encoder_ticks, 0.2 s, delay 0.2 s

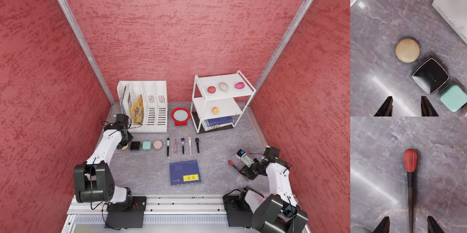R joints -32 57 33 -58 -19 -67, 159 -342 66, 28 20 -94, 60 -80 0, 42. L joints 3 83 63 -55 -13 -41, 300 361 127, 24 25 -94, 72 -69 0, 32. Camera -110 58 884, 63 -1 -78, -1 -100 0
1689,2698,2419,1387,1835,1280,42,2083,2997,2768,1425,1896,1578,32

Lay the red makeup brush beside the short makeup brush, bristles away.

1704,2777,2319,1578,1838,1298,42,2083,2997,2768,1425,1896,1578,32
